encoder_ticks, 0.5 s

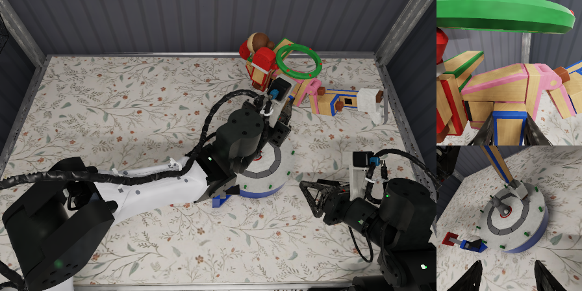R joints 3 30 18 -20 -29 18, 226 -211 137, 72 52 -46, 27 -82 -51, 57. L joints -54 114 74 38 -17 2, 380 -148 234, 79 -61 -4, -61 -79 -5, 31. Camera 3 4 709, 49 -2 -87, -1 -100 2
2084,2389,2249,1822,1718,2251,57,1428,3350,2887,2479,1858,2071,31

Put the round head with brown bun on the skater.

2084,2389,2249,1822,1718,2251,58,1428,3356,2881,2526,1840,2054,0
